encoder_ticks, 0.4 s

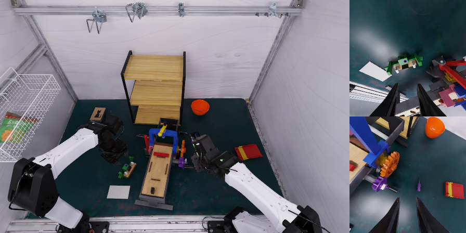R joints 34 62 48 -42 15 6, 259 -186 149, 60 7 -80, 33 -93 16, 33. L joints -21 90 69 -62 9 -73, 271 172 108, 6 -19 -98, 77 -62 16, 38. Camera -139 -67 873, 66 0 -75, -1 -100 0
2434,2757,2598,1565,2224,2114,33,1806,3077,2837,1340,2152,1223,38

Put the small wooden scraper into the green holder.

2302,2722,2353,1835,2232,2066,34,1711,3167,2835,1367,2056,938,38
